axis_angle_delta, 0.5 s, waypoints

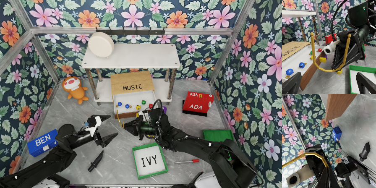R 250 26 198, 23 94 -25, -35 -16 -92, 4. L 239 85 222, 46 -89 -2, -89 -45 -9, 95. Camera -130 -44 883, 64 -1 -76, 0 -100 1

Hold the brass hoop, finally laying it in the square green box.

right position: 0.0 0.0 0.0; rotation: -0.80 -0.59 0.13 0.1; gripper: 0.0
left position: 1.0 -1.2 0.9; rotation: 0.54 -0.80 0.28 3.3
